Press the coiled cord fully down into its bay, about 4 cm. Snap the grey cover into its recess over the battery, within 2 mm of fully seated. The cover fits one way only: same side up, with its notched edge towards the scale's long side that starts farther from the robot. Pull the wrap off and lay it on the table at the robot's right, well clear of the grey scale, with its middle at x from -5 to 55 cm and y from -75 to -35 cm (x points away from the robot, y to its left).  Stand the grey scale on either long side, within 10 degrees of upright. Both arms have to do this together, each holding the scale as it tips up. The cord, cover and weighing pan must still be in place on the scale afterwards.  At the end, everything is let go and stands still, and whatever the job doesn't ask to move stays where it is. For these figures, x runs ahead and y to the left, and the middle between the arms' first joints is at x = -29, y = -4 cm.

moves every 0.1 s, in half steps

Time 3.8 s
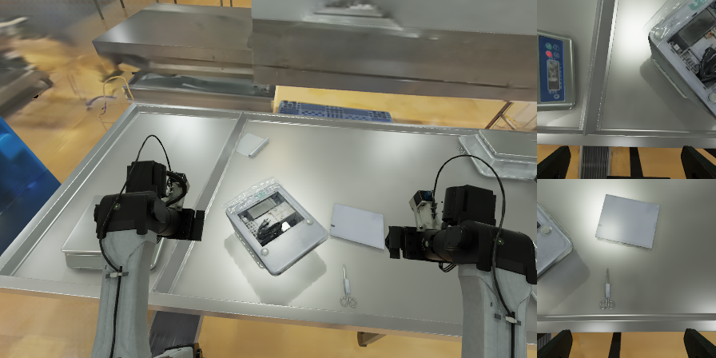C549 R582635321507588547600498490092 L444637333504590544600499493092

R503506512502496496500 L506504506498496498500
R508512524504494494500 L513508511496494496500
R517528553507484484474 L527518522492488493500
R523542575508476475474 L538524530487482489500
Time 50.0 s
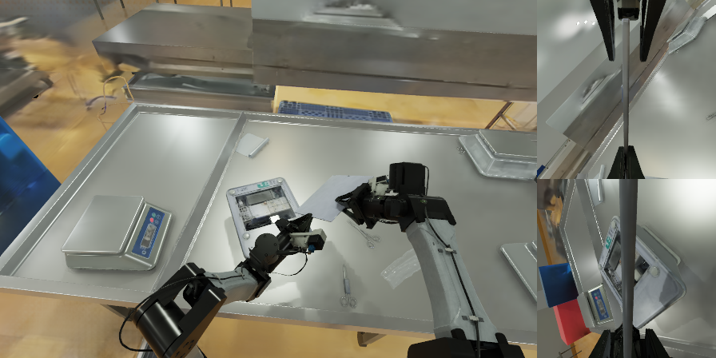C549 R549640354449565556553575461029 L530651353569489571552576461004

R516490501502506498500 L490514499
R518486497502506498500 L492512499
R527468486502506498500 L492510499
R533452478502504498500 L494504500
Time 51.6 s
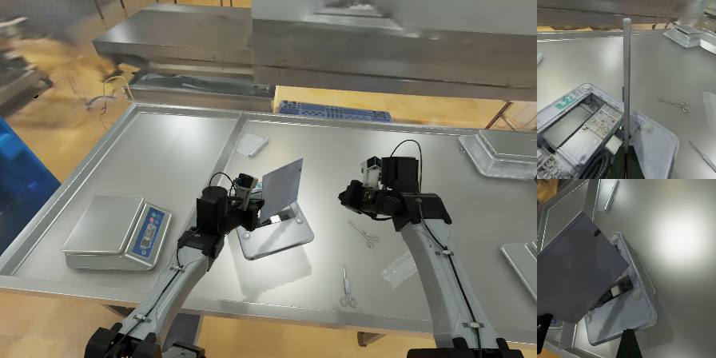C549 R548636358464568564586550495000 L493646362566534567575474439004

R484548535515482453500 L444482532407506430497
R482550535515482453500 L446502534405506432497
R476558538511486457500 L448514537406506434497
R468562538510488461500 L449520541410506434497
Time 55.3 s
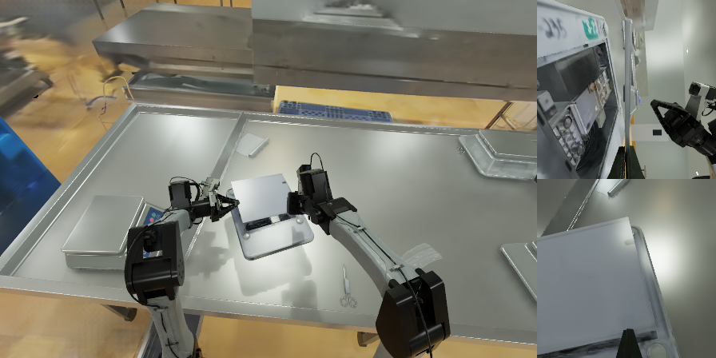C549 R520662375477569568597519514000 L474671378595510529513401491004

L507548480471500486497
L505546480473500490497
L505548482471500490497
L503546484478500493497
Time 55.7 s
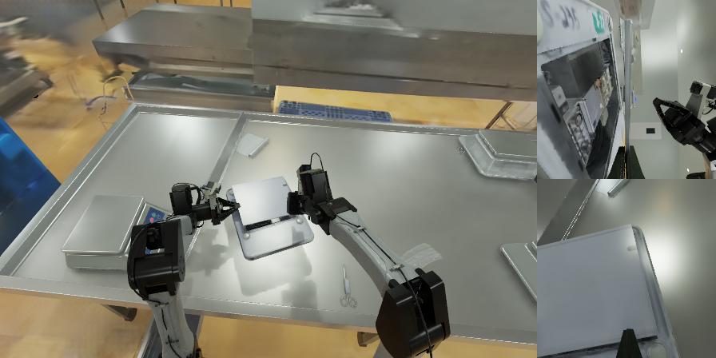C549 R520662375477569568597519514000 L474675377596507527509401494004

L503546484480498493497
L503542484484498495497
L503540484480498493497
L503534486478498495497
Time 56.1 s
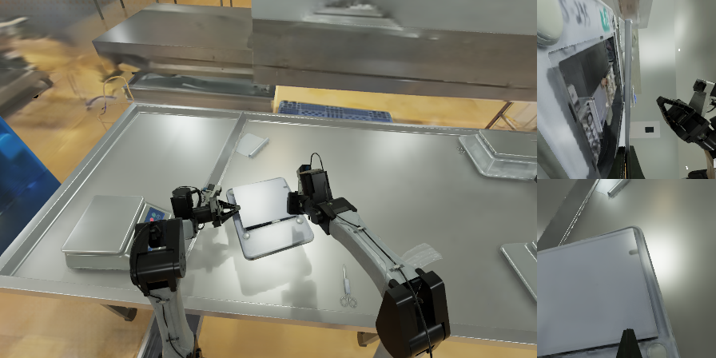C549 R520662375477569568597519514000 L475677377596505527507400493004

L501530486478496495497
L501524488482496497497
L501524488484496497497
L501526488484496499497
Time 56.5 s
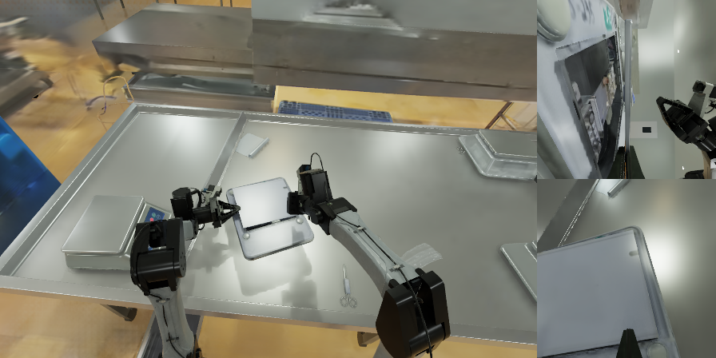C549 R520662375477569568597519514000 L475678376596505527506400496004

L501526488484496499497
L501520492488496499497
L500510498
L500510498
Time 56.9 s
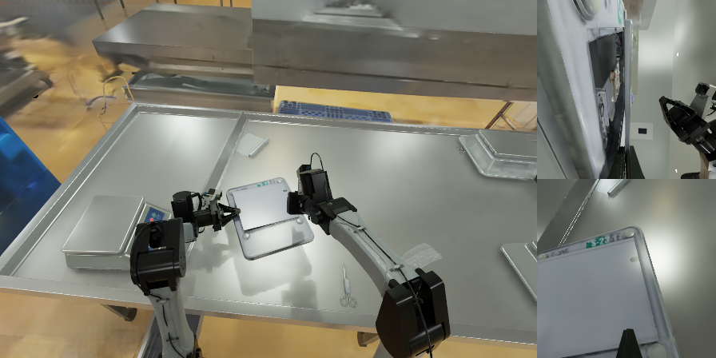C549 R520662375477569568597519514000 L475680375596505527505400501004

L500508500
hold
hold
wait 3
L500502500500500502514
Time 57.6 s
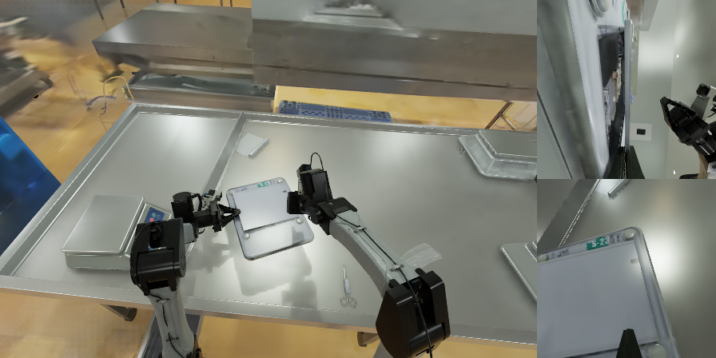C549 R520662375477569568597519514000 L475680375596506527505400503005

L500502500500500502510
L500498502506500502507
L500502504
L500504504
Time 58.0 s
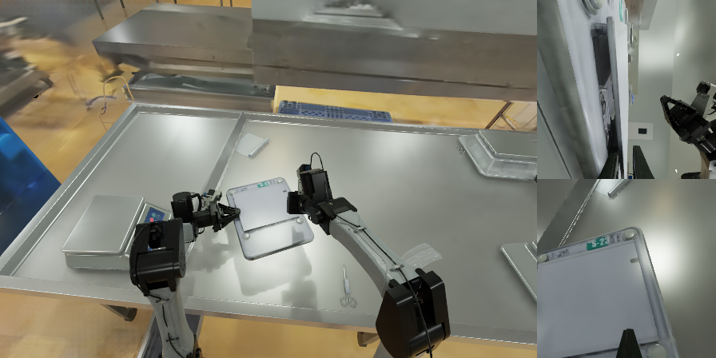C549 R520662375477569568597519514000 L475680375596505527505400501013

L502504504
R488506501498498496500 L494504500
R476514502493494492500 L486504497498496500500
R454530503487488485500 L474502494500494500500
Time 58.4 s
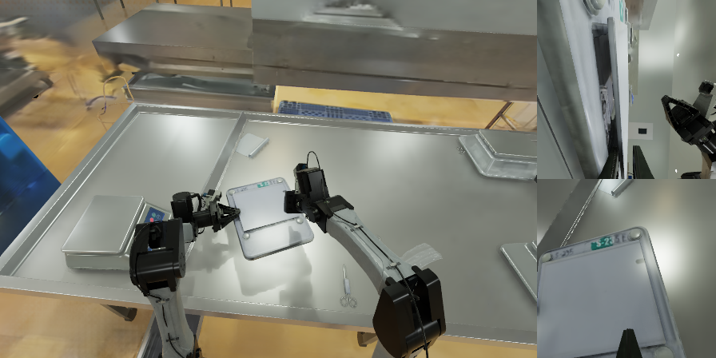C549 R517662376476571566597518515000 L474680375596505527505400501013

R440542506482484477500 L461504490498492500500
R431548511482480471500 L455502485498490502500
R431546511484480469500 L457494485504490504500
R441544512486482471500 L465484490509486511500
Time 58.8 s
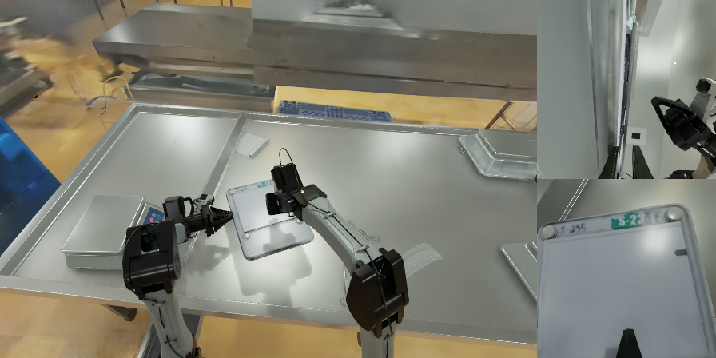C549 R504670376479581554596509525000 L468682372595506531503400509013

R449542513488484475500 L468476494507482516500
R473540514495490480500 L470464496509480519500
R493542510499494486500 L472442498515482521500
R508540505499498490500 L476438500517486519500
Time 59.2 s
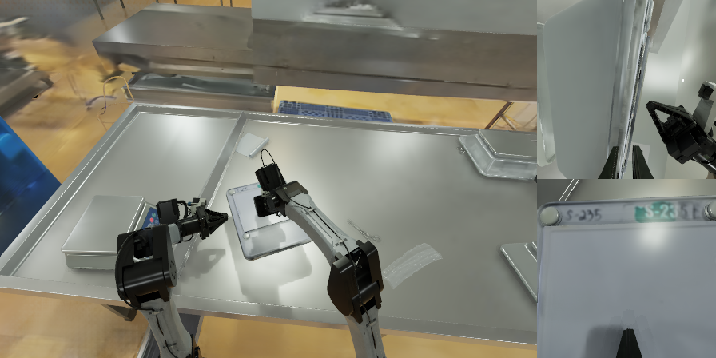C549 R497676378481585550595503531000 L463681371590516541510402516013

R510540503499500492500 L480446497515488515500
R514548495495500492500 L486458499513492509500
R517554491493500490500 L492464497510496505500
R517560487493500490500 L498466496510500503500
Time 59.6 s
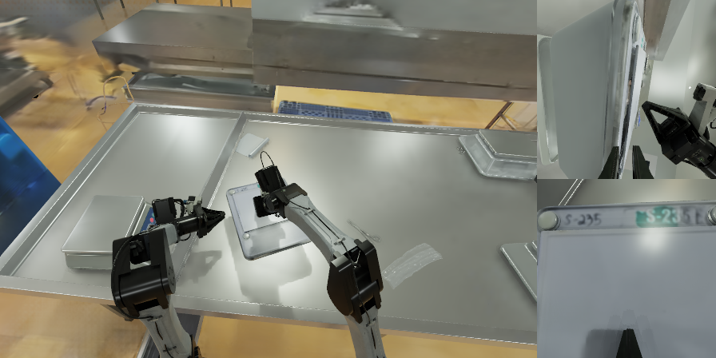C549 R496678380481583552595503531000 L461680372587520545514402516013

R519564485493500490500 L498464496512502501500
R522586475493500490500 L500462496512502501500
R526608466493500490500 L500460496514502501500
R531634452485500487500 L500466496512502501500
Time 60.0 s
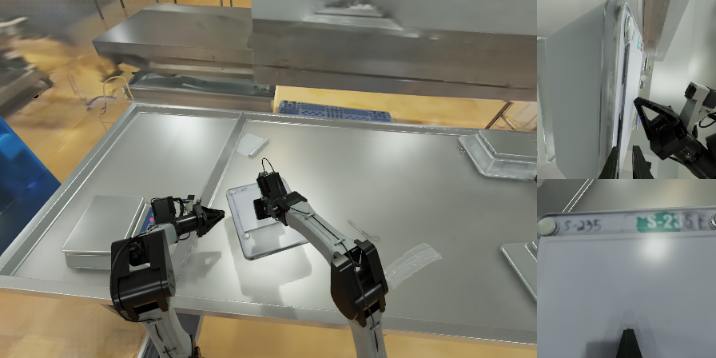C549 R496680381478578559595504531000 L461678372586520546515402514013

R534662444479500483500 L500478496508502499500
R534668442473500482500 L500490496
R536674438465500478500 L502496496
R536674440460498477500 L502496498
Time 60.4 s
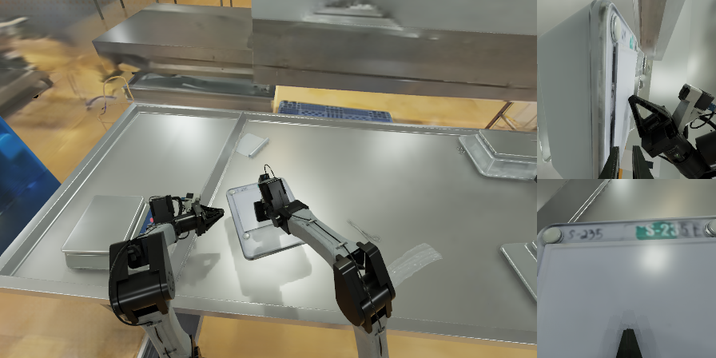C549 R496680382476572565595504531000 L461676371587519546515402512013

R536670440460498477500
R536670440458498477500
R536668440458498477500
R536668440458498475500
R536670440458498475500
R533626450458498475500
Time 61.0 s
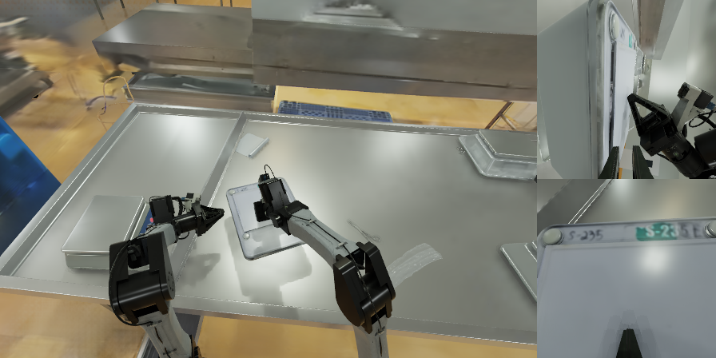C549 R496680382476572565595504530000 L461676371587518546515402511013

R529580460458498475500
R526542470462498476500
R517506487471498484500
R514488495481500489500
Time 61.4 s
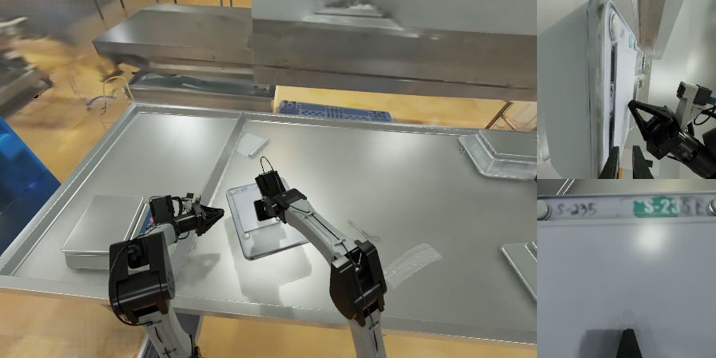C549 R498680378483584552595500530000 L461676371587518546515402511013

R508472501492500495500
R508474503
R508486505
R510504499
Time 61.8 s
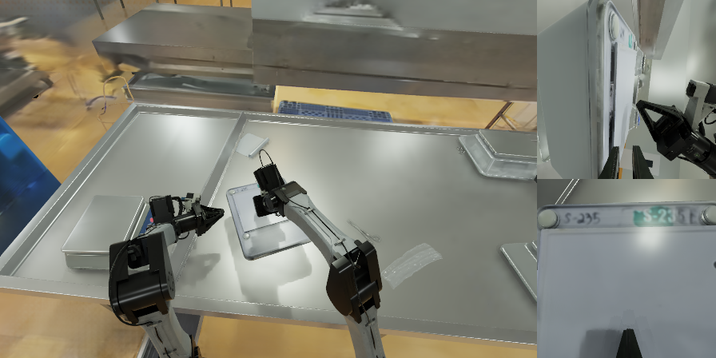C549 R497676379484584551595500530000 L461676371587518546515402511013

R512508497
R512508497
R512508497
R508506497
R506506498
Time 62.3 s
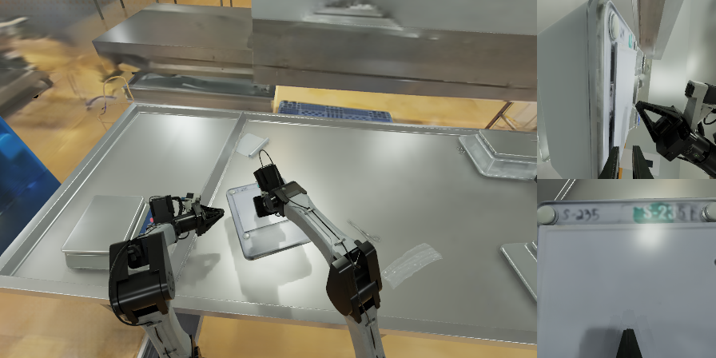C549 R498676378484585550595500531000 L461676371587518546515402511013

R504504500
R504504500
R504504502
R504504500
R504504500
R504504500
R504504500
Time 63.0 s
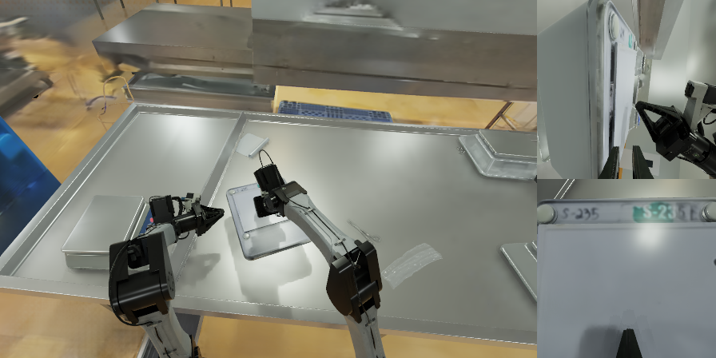C549 R498676378484585550595499531000 L461676371587518546515402511013

R502504500
R502504500
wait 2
R500498498
R500494498
R501486492
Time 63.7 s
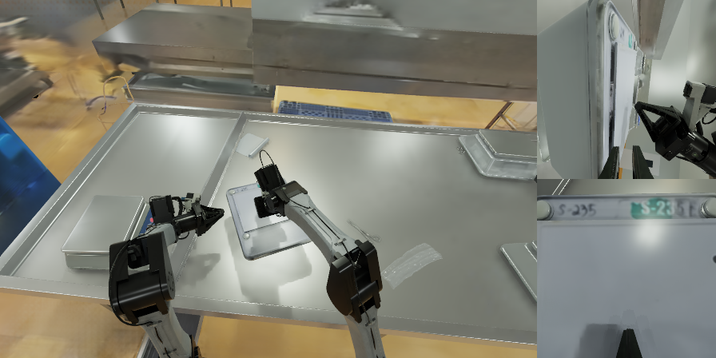C549 R498677378485586549595499531000 L461676371587518546515402511013

R503476488
R508480471
R513484455
R508486463506500504500
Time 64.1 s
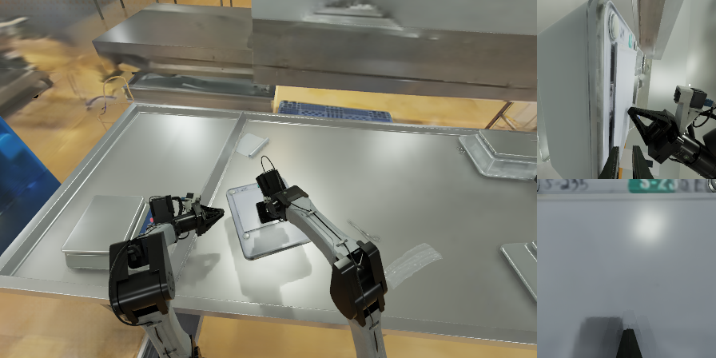C549 R501680374486587547595498531000 L461676371587518546515402511013

R501486478506500506500
R495496492506500506500
R495506492504500504500
R495510490
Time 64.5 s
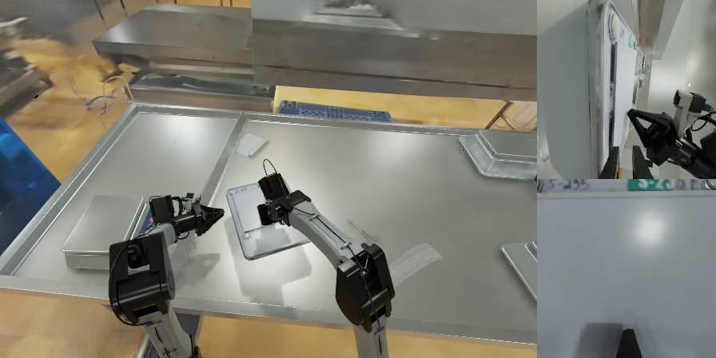C549 R501680373484585550595499531000 L461676371587518546515402511013

R497514488
R499528486
R501544482
R504582470
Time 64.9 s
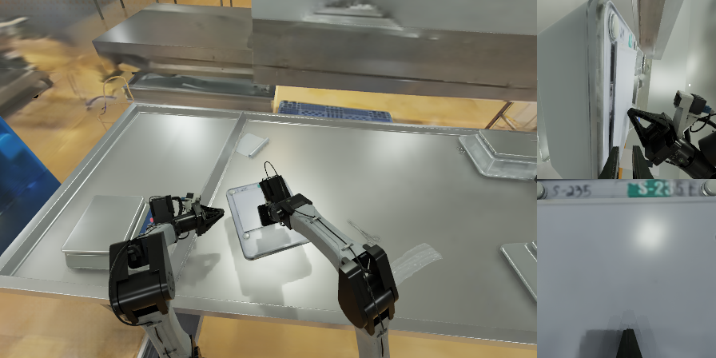C549 R501680374482582554595500531000 L461676371587518546515402511013

R508620461492500497500
R513652451486500493500
R518684439477500487500
R520692435469500482500
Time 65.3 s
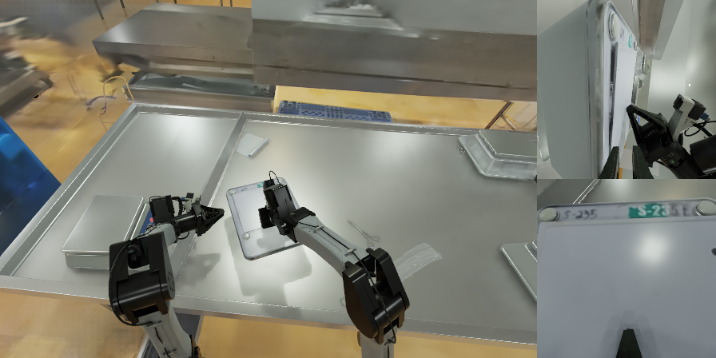C549 R500681376477573565595503531000 L461676371587518546515402511013

R522692430463500478500
R500500500500500500500
R500500500
R498506494
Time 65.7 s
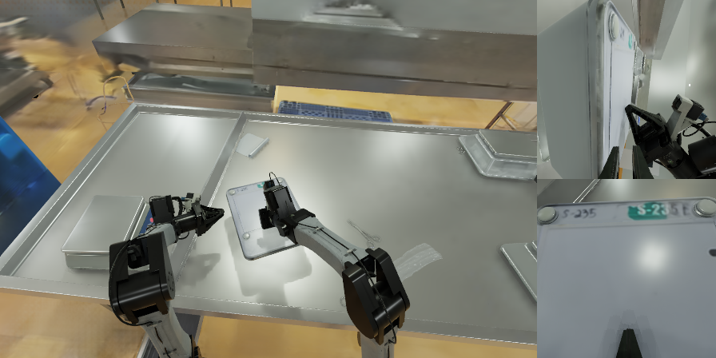C549 R500682376477572565595503531000 L461676371587518546515402511013

R496510494
R496510494
R496502496
R496496494
R496488496
R496480498
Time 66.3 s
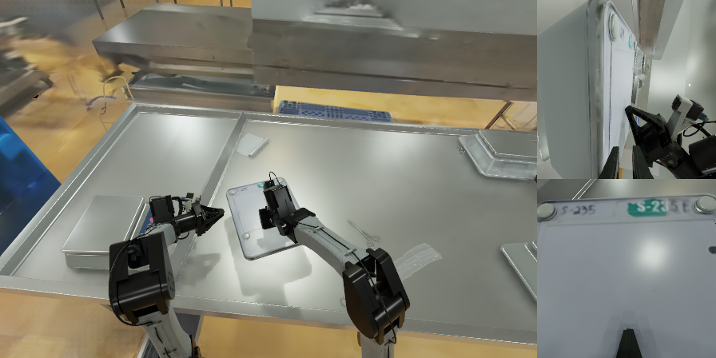C549 R500682375478574564595503530000 L461676371587518546515402511013

R494474500
R492468503
R494462498506498504500
R494456494506498504500
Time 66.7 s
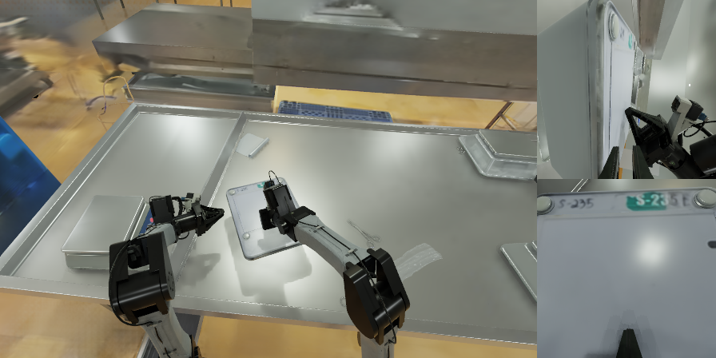C549 R501682374479575562595502530000 L461676371587518546515402511013

R502448476512490493540
R511436459517480481540
R522432442526466462540 L502502494498498502500
R526430438533454446526 L503504490494498502500
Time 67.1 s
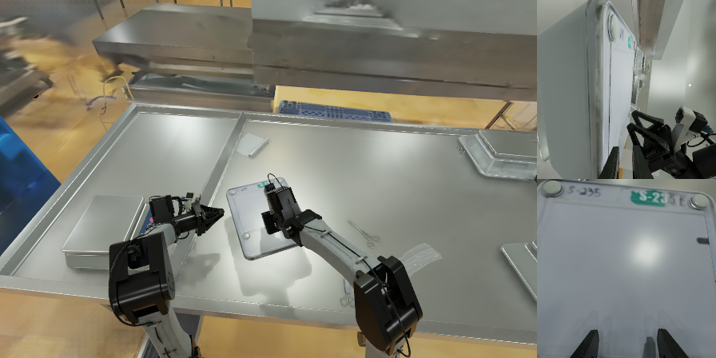C549 R504678368480575563591490540055 L461675371587518546515402511013

R526436434538444433516 L508512473488492505540
R528442434539440427500 L511522459480488507540
R532452434541440423500 L516536439469484510540
R534458432541440423500 L518544431461478513533
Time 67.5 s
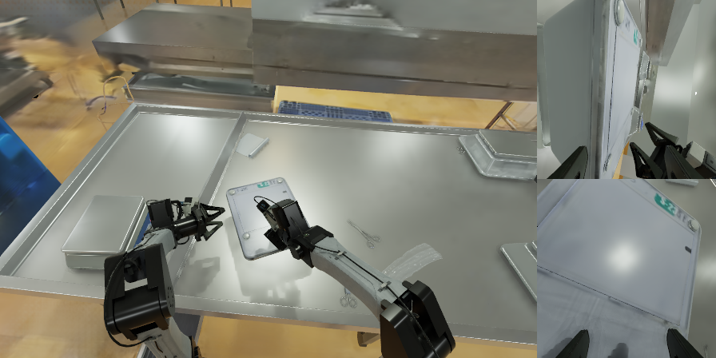C549 R509674357484571569566455561065 L462675365583526550519404518072

R535472428541440421500 L519550425459476515521
R539480423539440419500 L523554422455474515505
R539488423539440419500 L523558420453474515500
R539490423539440419500 L521560420451472515500
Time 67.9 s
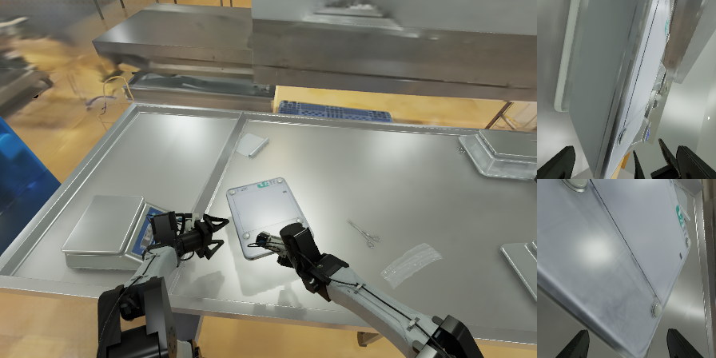C549 R515674345486563576522427565065 L465678352574541553524410537084

R532506436544450431500 L516558431455474513500
R525520448546460443500 L514554439459476511500
R518532467540476461500 L509552453466480508500
R513536479530488474500 L508548463470484506500
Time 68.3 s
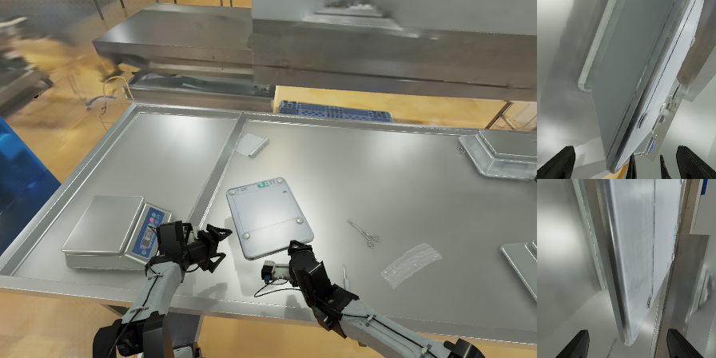C549 R519679338483548586492412547065 L467681345565553554525417550084

R507516490519496485500 L504542474476490502500
R503508492507498490500 L505538478480494499500
R502500494504500494500 L505536480482496499500
R498494494 L507534480484498497500
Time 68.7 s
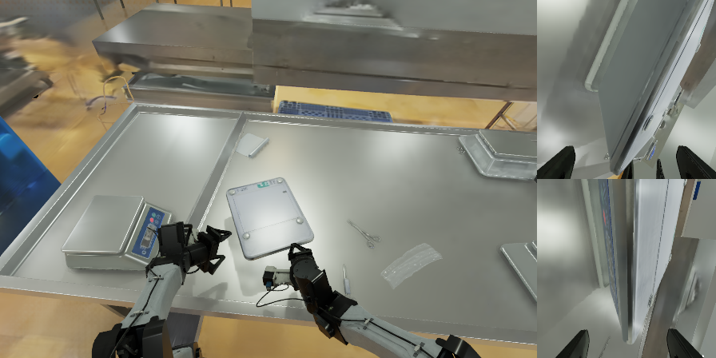C549 R520681337483545588486411543065 L466682344563555555525419553084

R498494494 L507532480484498497500
R498494494 L509532479484498497500
R498494496 L507526486488498499500
R500494498 L505516492492500499500
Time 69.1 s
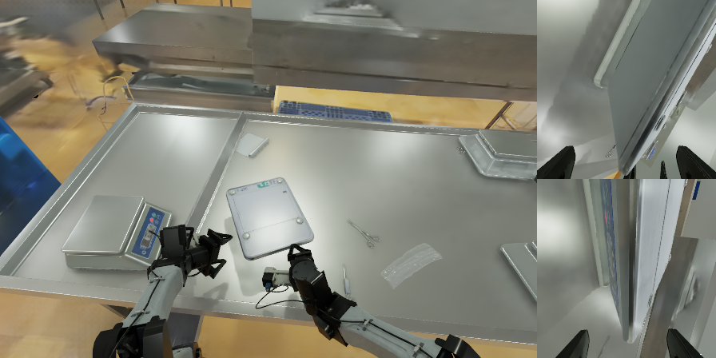C549 R519681337484544588485411542065 L467685342563557552524422557084

R500494500 L502510496
R500494500 L502506498
R498494500 L502506500
R498494500 L500504500
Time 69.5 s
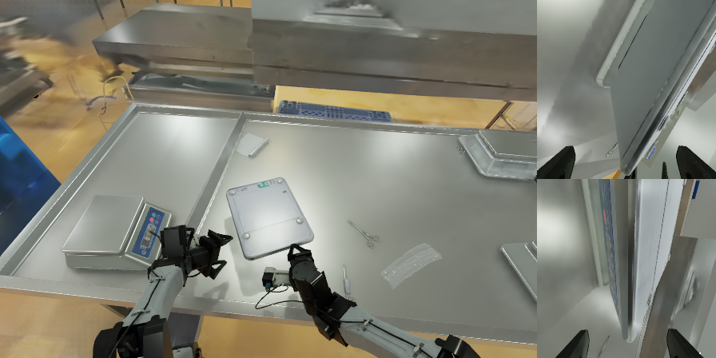C549 R519681337484544588486410542065 L467685342563558552524422558084

R500496500
hold
hold
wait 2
R500504502502500502500 L504500502504498500500
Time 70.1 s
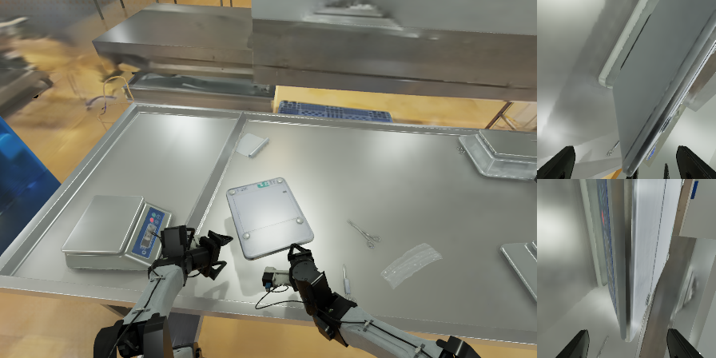C549 R519680337484543589486410541065 L467686342563558551524423559084

R498508506506500502500 L506504504506496498500
R499516514506500502500 L520508505510486495500
R501532520504500498500 L530510504511478491500
R502542526500500494500 L540508503513468485500
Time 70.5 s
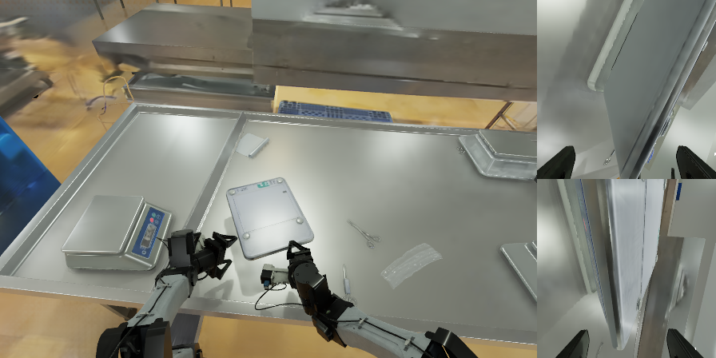C549 R518679339482535592490406534065 L472687343562551559521416550084

R502544532495500492500 L540508505511458481500
R500540536495500492500 L538512506509452479500
R495530542 L533514510507448478500
R491518545 L523516517507446480500
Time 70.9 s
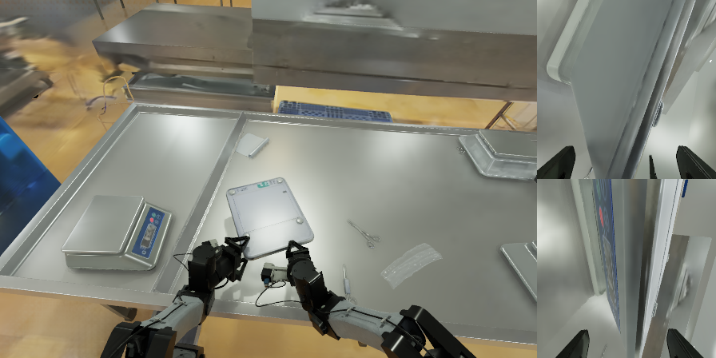C549 R519686343484538591487408536065 L484686344558535574505408539084

R487506547 L515524517505446482500
R487498541 L499524516501452486500
R488498535 L487518515499458490500
R490498527 L479508513500468494500
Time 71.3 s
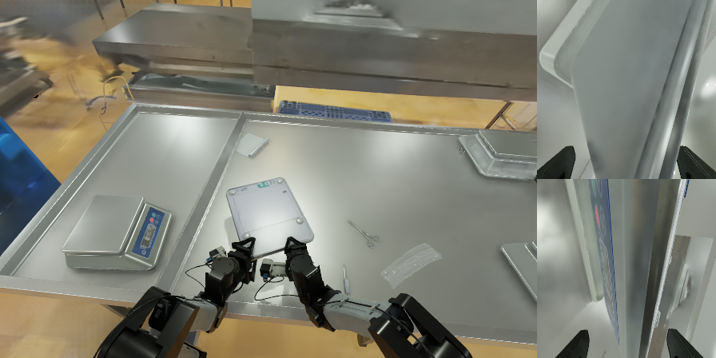C549 R518687347484538591487408536065 L488689345546530583493407537084

R491496523 L481500509502478496500
R493494520500498502460 L482498505502486498460
R493492520500498502460 L488498503502492498460
R493492518500498502460 L492498501502494498460
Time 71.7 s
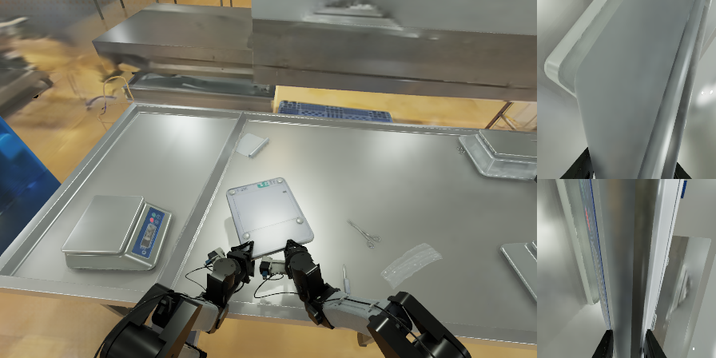C549 R517686348483537591488407536024 L486690346542530586491407536051

R497502510498498500475 L492498501502494498460
R497502508500500500480 L492498501502494500460
R497502508500500500480 L492498501500494500460
R497502508500500500480 L492498501
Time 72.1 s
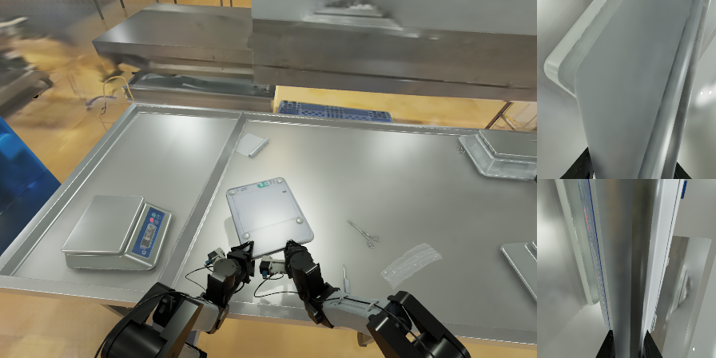C549 R517686348483537591488407536021 L486690346541529586491407536051

R497502508 L492496501
R497502508 L494498500
R497502508 L494498500
R499502508 L494498500
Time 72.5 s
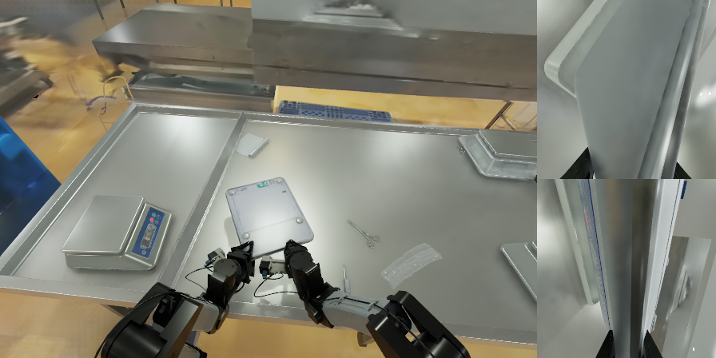C549 R517686348483537591488407535021 L486690346541529586490407536051

R498502506 L494498500
R498502506 L494498500
R498504506 L496498500
R498502506 L496498500
R498504506 L496498500
R498502506 L496498500
R498502506 L496498500
R498502506 L496498500
R498502506 L496498500
R501500508496502504490 L496490504500500502490
R503496510497502508490 L498482506499502508490
R507492512495504516490 L505470512497504514490
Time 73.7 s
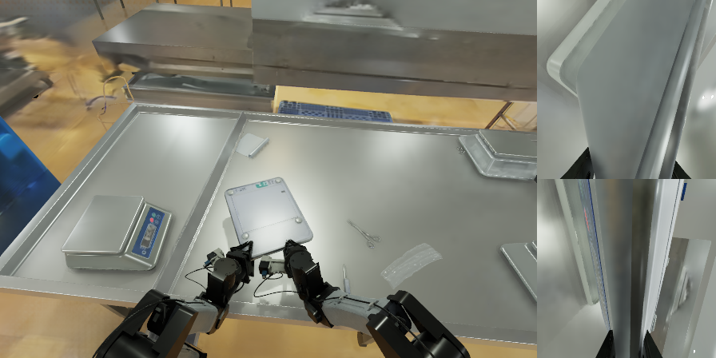C549 R516686349482538591488407536021 L486689345539533586490409539050

R513488515493508522490 L513458517499508520490
R519484517490512531490 L520444525502512526490
R525478520490516537490 L524430531506518532490
R536474524489520545490 L537414538510522537490
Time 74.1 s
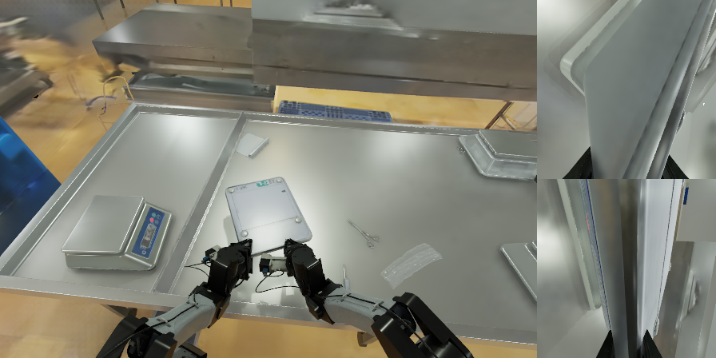C549 R516685349477540589495409540021 L485687347534545582498413549048

R542472523489524549490 L545404541511528541490
R548472523489528553490 L553400543513530547490
R549472521490530557490 L559398544513532549490
R553474521488530559490 L569396546513536551490
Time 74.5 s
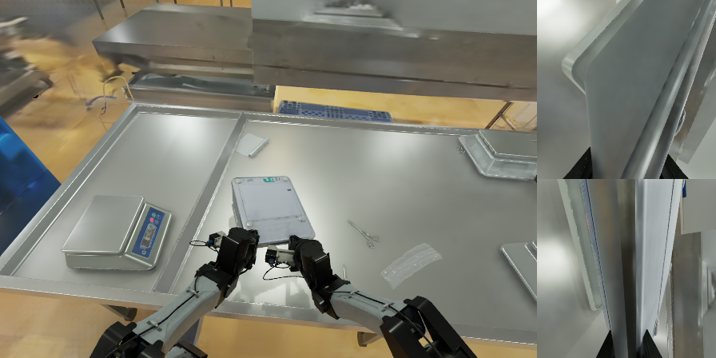C549 R519683352473541587514412546021 L488679350528557577518418555048

R557476520488532561490 L577396547511538551490
R559478518488532563490 L585400547511540553490
R559482516488534565490 L591404544511540553490
R559488512488532565490 L597412540511542553490
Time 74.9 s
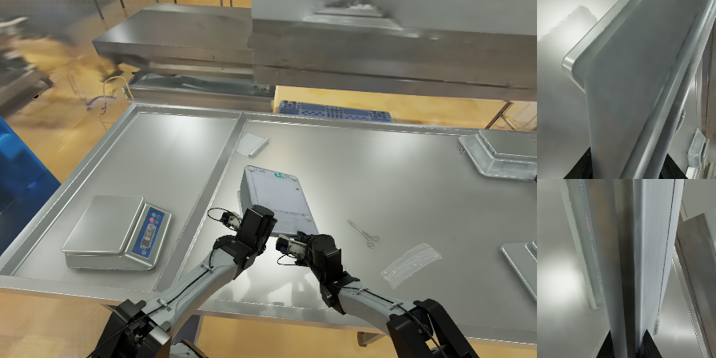C549 R525682354471540587539422549021 L496670356518567572542429556047

R559492506488532567490 L603418535509542554490
R558498502490532567490 L606428531509542552490
R556504500490532567490 L608436527507542550490
R554510499490530565490 L610446523507540550490
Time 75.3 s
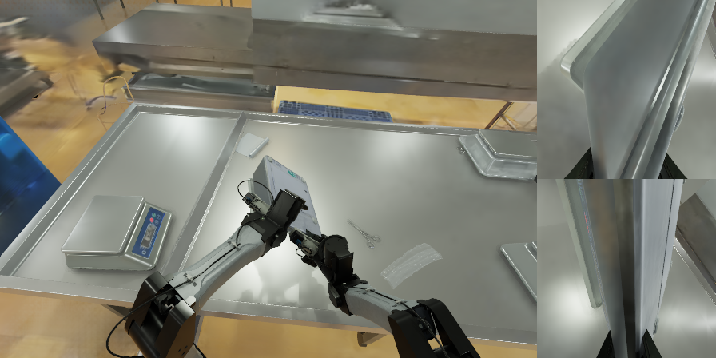C549 R531682355469535589563438546021 L507663359506572569566445552047

R550514497492528563490 L610454521505538548490
R548518495492526561490 L607464515505536544490
R544522493492524559490 L605474511503536542490
R540524491492522555490 L601484508503532540490
